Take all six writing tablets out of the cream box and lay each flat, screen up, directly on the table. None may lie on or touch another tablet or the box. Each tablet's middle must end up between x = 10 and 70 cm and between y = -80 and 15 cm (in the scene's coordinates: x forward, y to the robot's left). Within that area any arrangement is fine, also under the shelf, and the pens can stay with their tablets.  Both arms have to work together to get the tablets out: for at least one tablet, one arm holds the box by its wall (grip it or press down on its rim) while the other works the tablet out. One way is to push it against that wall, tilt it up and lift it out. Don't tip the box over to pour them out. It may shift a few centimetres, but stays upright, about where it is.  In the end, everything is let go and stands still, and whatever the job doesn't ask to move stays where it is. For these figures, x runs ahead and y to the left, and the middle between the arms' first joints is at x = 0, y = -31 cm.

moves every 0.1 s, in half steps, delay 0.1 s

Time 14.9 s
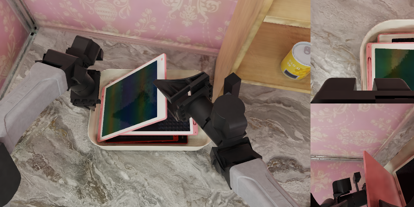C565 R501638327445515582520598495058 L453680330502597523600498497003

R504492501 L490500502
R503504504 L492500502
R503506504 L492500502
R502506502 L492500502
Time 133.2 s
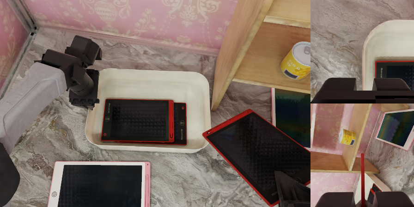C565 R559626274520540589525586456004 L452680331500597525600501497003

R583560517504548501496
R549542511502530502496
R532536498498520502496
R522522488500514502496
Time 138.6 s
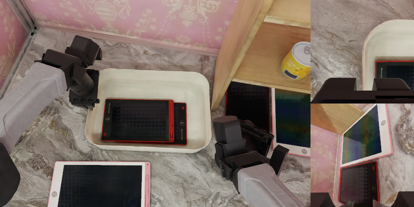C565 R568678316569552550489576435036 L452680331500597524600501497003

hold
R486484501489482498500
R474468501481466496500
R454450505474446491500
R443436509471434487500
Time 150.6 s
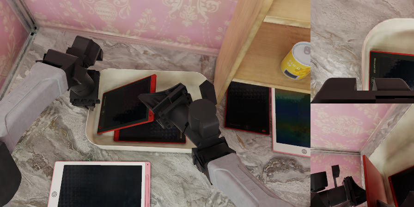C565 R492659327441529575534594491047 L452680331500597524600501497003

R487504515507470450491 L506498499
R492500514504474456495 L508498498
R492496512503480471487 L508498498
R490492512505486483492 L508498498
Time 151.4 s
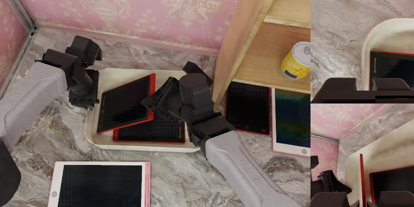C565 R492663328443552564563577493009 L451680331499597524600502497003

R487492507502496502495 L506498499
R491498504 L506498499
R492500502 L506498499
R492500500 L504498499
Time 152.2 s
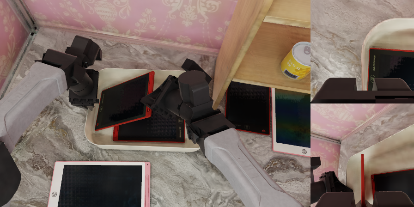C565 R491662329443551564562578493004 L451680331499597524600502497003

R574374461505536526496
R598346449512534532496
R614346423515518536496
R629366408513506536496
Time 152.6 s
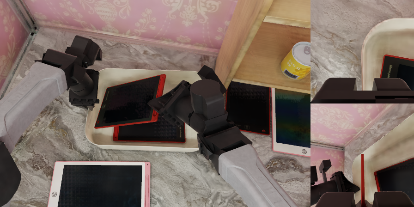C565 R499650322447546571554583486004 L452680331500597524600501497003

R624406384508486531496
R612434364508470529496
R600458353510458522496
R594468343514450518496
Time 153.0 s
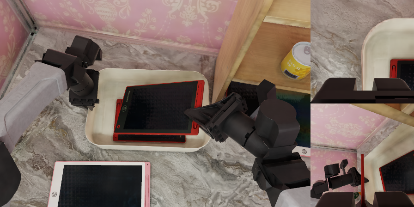C565 R521638308439535571541591490004 L452680331500597524600501497003

R593486348520450506496
R593504350524450499496
R592538364522462490496
R593562380521472482496
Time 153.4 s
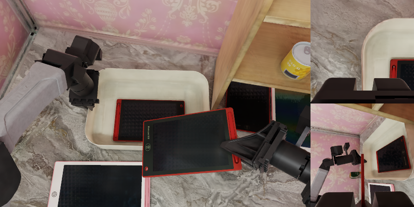C565 R539639288426532559537593497004 L452680331500597524600501497003

R571570415515488483496
R553568447515498483496
R527546468510502488496
R510526476503502495496
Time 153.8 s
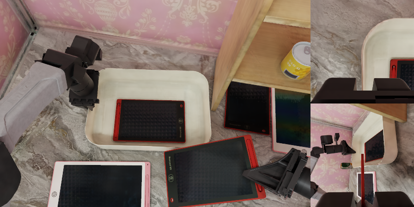C565 R551649277425536555543590500004 L452680331500597524600501497003

R503512481
R503508483
R503508483
R503506483
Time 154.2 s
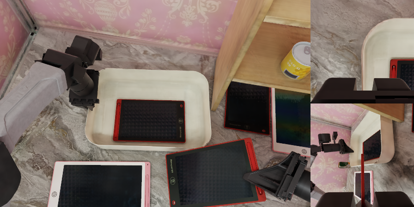C565 R551651276425537555545589501004 L452680331500597524600501497003

R502500487
R503494493
R502492498
hold
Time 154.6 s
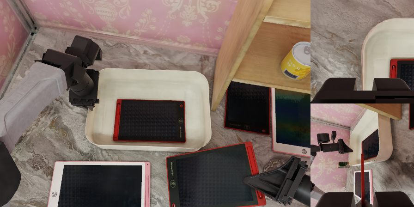C565 R551652274426537556544590500004 L452680331500597524600501497003

hold
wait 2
R506542497500504490496
R511586496499508482496
R509596492495508485496
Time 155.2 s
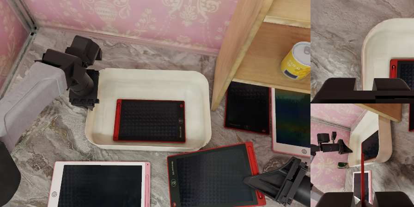C565 R552654274427537558547588502004 L452680331500597524600501497003

R507586493492508489496
R504554499493504495496
R502534500492502500496
R521548502496500491517
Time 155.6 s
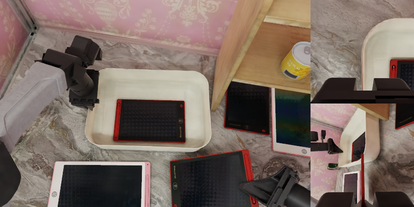C565 R552664273431540560551586501004 L452680331500597524600501497003

R539572503501498482517
R551600502498498478520
R553614502497498476500
R545614500497498476506
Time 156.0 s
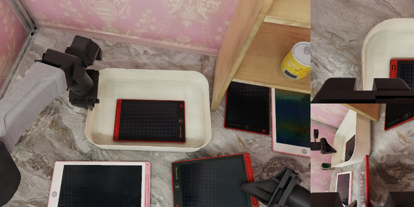C565 R558672273433544560556583502024 L452680331500597524600501497003

R536610497498496478500
R550568495497496484500
R570532495496498491500
R569478507498500492500
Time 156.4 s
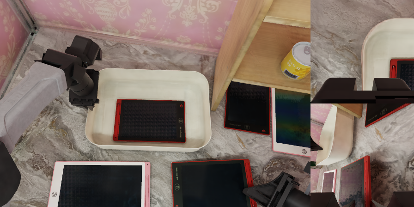C565 R564685271436549558560580499029 L452680331500597524600501497003

R556438526507500493500
R531450525507498493500
R520470519509498492500
R513488514505498493500
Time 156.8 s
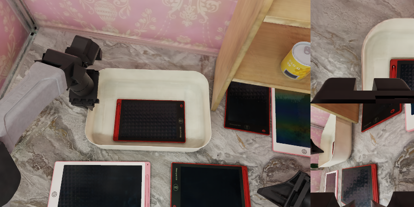C565 R570679272436550558560580497029 L452680331500597524600501497003

R510494510503498493500
R512494512503498493500
R512494512503498493500
R510496510
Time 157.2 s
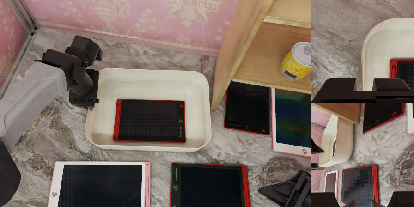C565 R571678272436550559561579499029 L452680331500597524600501497003

R507502505
R504504501
R502504502
R502504502
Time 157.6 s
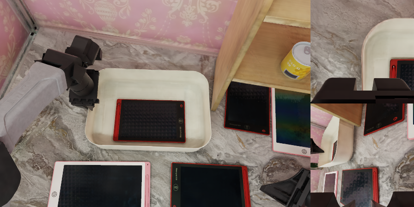C565 R572677273437550559563578500029 L452680331500597524600501497003

R500506500
R500504500
R498504498
hold
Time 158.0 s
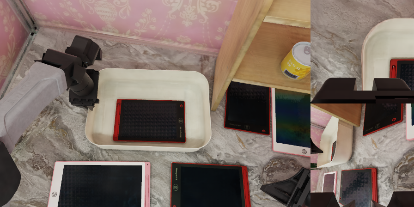C565 R572677273437551559563577500029 L452680331500597524600501497003

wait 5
R492488512491508496500
R486472525483514487500
R464456558488516468500
R450438587498518449500
R434434600507516440492
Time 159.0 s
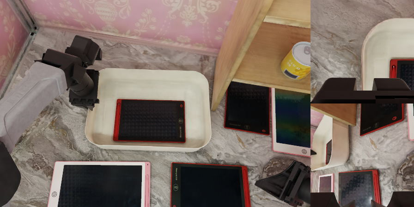C565 R569677276442559556567574493029 L452680331500597524600501497003

R429442595507518440492
R428454589507518440484
R428458589510518437487
R426470590510516437489
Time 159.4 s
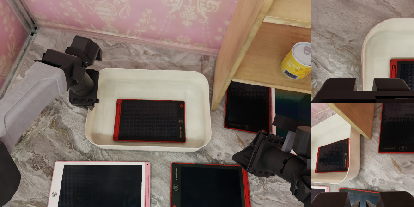C565 R553668291461571558587549498011 L452680331500597524600501497003

R423492586506514438500
R431520587502514438500
R437530594501512441500
R456552602498512445500
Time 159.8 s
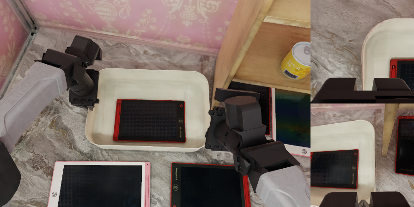C565 R533666307486578561599517502000 L452680331500597524600501497003

R470570608497510452500
R499580590495510464500
R517584568493508475500
R517570535495504487500
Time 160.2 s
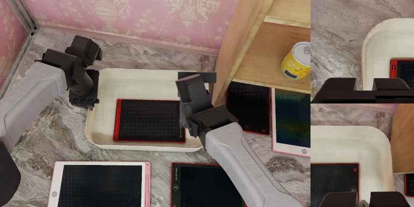C565 R527679324506582557600495498000 L452680331500597524600501497003

R508558519499502494500
R504540509
R504536501
R507536493
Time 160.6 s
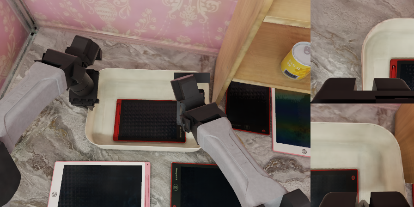C565 R527686328508581558600492497000 L452680331500597524600501497003

R508536488493498495500
R508534486493498495500
R508532486493498497500
R507532484493498495500
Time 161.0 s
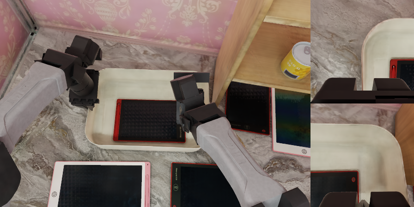C565 R526686328508581559600492497000 L452680331500597524600501497003

R509532484493498495500
R506524489493500497500
R505516493
R502506498
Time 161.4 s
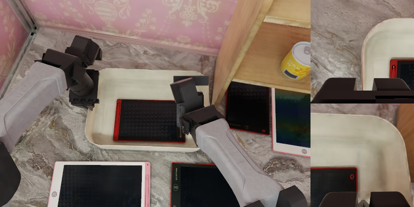C565 R527690327509582557600491497000 L452680331500597524600501497003

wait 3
R500512492496500499500
R501524485491502498500
R485524487494502501500
R472518491497502505500
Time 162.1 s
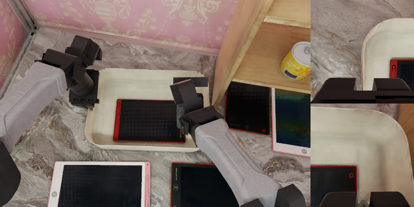C565 R527691326510583556599490497000 L452680331500597524600501497003

R456516496500504508500
R436516498502502510500
R415516502505500513500
R397516504506498519500
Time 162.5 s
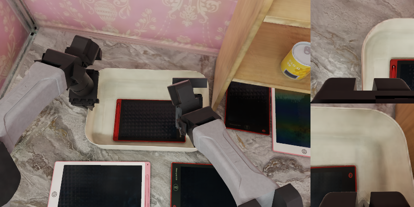C565 R527691326513582556599488494000 L451680331500597524600501498003

R380510503506494523500
R370504501507490525500 L504500499
R391504496503490524500 L506500499
R417506493500492520500 L506500499
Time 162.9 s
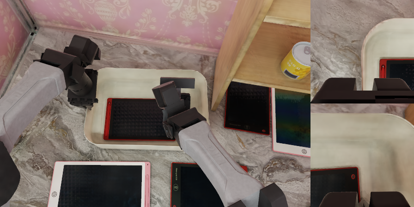C565 R517691328511579561599492493000 L451680331499597524600502498003

R444506494497494517500 L506500499
R453506497497494515500 L506500499
R453506497499494515500 L506500499
R455506497499494515500 L506500499
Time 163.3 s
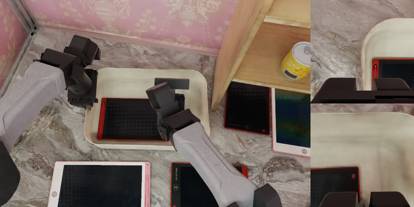C565 R513691328509578561600494494000 L451680331499597524600502498003

R460506495498494513500 L506500499
R464506495498494511500 L506500499
R474506493497494507500 L506500499
R478506492497496505500 L506500499
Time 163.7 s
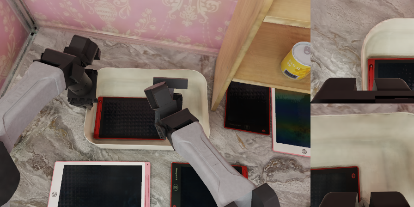C565 R511691329506578562600497494000 L451680331499597524600502498003

R480506492497496505500 L506500499
R482506491497496505500 L506500499
R484506491496496503500 L506500499
R486506490496496503500 L506500499
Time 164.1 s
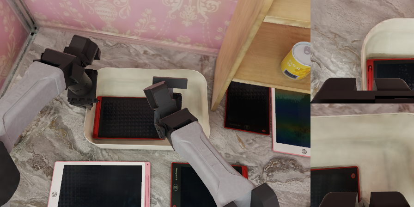C565 R510691329505578562600498494000 L451680331499597524600502498003

R486506492496496503500 L506500499
R490504492 L506500499
R490504492 L504500499
R493504493 L504502499
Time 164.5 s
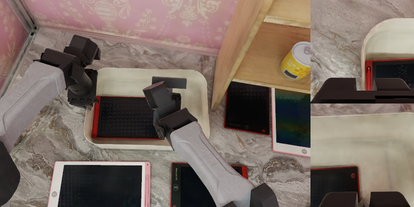C565 R509691329504579562600499494000 L451680331499597524600502498003

R492506491 L504500499
R493506493 L504500499
R492506491 L504500499
R492506491 L504500499
R492506491 L504500499
R492506491 L504500499
R492504491 L504500499
R480490494504496520500 L504500499
R468474494509496537500
R467462488512498551500 L504500499
R470452481512500561500 L509502496
R468432480514500573514 L511502494
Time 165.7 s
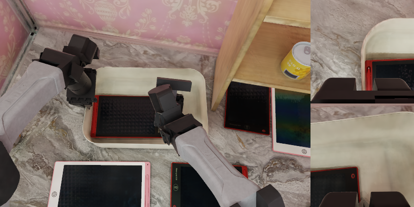C565 R508691330496574567599511493000 L450680332497597525600503499003

R463410479517502578507 L511504494
R459394477513500579512 L511504494
R453378476511496577508 L511504494
R450362481510494575518 L511504494
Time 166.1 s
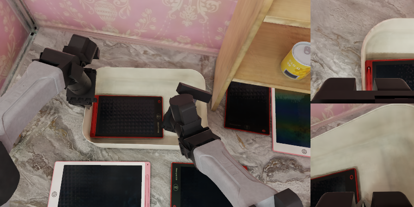C565 R509691329480565573590541488006 L449679332497597525600503498003

R442350485513492577513 L513504493
R432340487515490579517 L515502493499500494496
R424332486517488578512 L519504492498500492496
R419336483515488577518 L525504491496502491496
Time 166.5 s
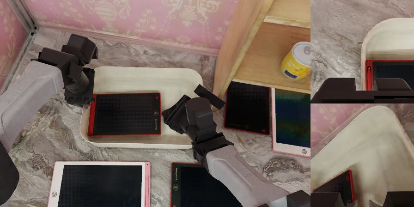C565 R508686330467556576573566483024 L447679332494597525600506499004

R417344479514486575512 L534504487496504489496
R414362474512486571516 L540504486495504487495
R416388467507488566510 L546504485495506485495
R419424461501488557514 L544504485495508487495
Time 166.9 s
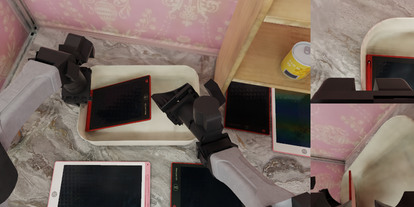C565 R499667334450530581542590493046 L446679333493596525600507501005

R423458460497488547508 L536504487496508489496
R470478469492494524500 L525504491497506493496
R526496487490502500500
R549518501490508488500 L483502505
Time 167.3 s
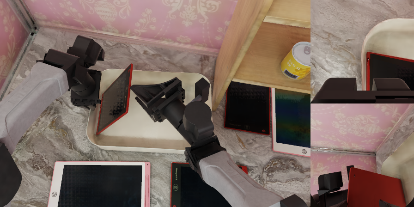C565 R486651330437508577514599501059 L453679330501597523600500495003

R547518501495508485500 L481504506500494502497
R542516504499510486500 L481502506501494504497
R540516505499512486500 L481502506501494504497
R540516505499512486500 L481502506501494504498
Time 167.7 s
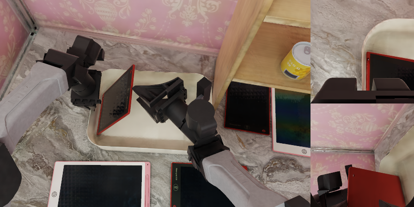C565 R487651329436511576514599498059 L454679330502597523600499495002

R540516505499512486500 L483502505501494506498
R534514506501512485500 L483502505501496506498
R524508508504510489500 L485502505501496506498
R516502507505508493500 L486502503501496506498
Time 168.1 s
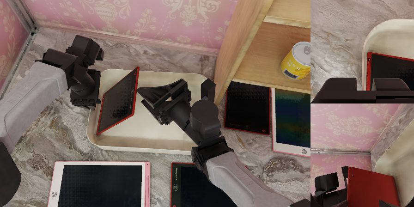C565 R490653329438515577518598496059 L453679330503597523600498496002

R512500508503506495500 L490502502
R507498507 L492502502
R505496505 L494502501
R503494504 L496502501
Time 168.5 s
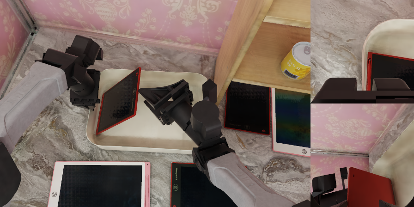C565 R492654329440516578521598497059 L453679331501597523600500497002

R503494504 L498502500
R503492504 L498502500
R502492502
R500492502
R500492502
R500492502
R500492502
R500492502
R509484502
R516476501
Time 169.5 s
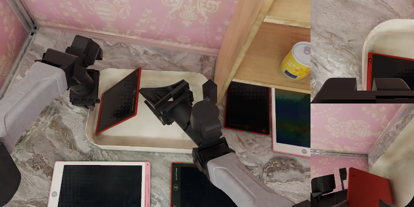C565 R492654329440516579522598497059 L452679331500597524600500497002

R516476501
R510474500
R506472501505500503500
R506472501505500503500
